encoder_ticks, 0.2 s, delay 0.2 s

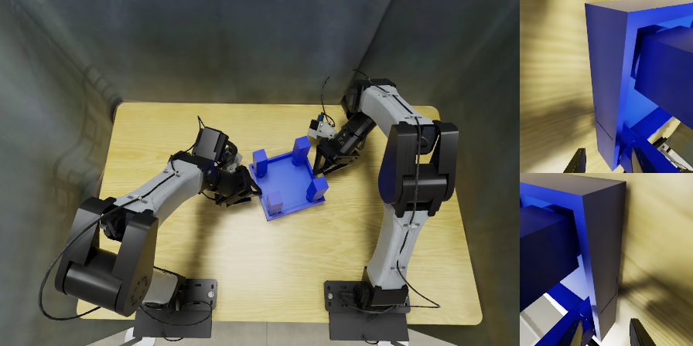R joints 3 129 94 -83 -28 -29, 311 -135 41, -44 45 -77, 26 -76 -59, 37. L joints -17 94 46 -31 39 -36, 243 46 43, -4 -64 -77, 27 -75 61, 36. Camera 39 25 781, 33 1 -94, 1 -100 0
2081,3516,3117,1099,1727,1722,37,1856,3116,2571,1693,2486,1642,36

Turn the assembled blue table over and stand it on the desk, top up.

2085,3500,3075,1133,1718,1722,36,1846,3133,2558,1732,2491,1635,36
